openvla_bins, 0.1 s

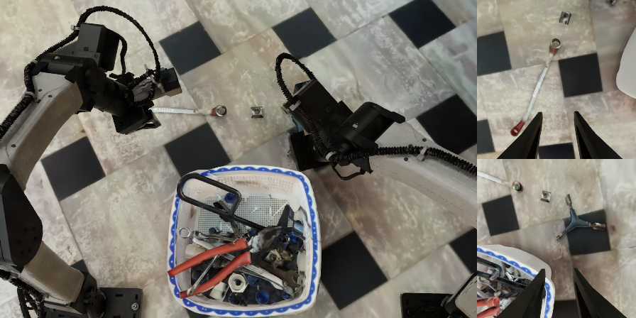R 131 -19 806, -14 5 99, 95 -28 14, 40. L -176 -91 859, 41 16 90, 34 89 -31, 44. Camera 884, -6 -35 -94

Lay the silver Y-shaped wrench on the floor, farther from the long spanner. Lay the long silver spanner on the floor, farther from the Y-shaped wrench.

130 119 135 128 130 121 109 124 121 134 133 130 141 134
